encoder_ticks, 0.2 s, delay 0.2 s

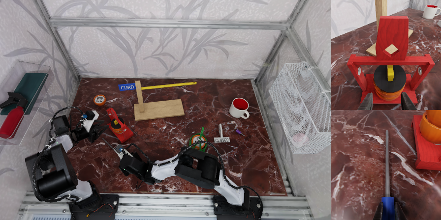R joints 75 130 72 22 21 15, 205 215 16, 55 63 -55, 75 -66 0, 16. L joints 28 84 37 -7 65 51, 324 302 131, 63 -69 -35, -74 -67 0, 36. Camera -146 6 945, 57 0 -82, 2 -100 1
2902,3528,2862,2296,2289,2224,16,2364,3003,2464,1968,2784,2633,36

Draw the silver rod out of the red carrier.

2901,3529,2862,2291,2289,2224,34,2281,3019,2421,2146,2728,2500,36
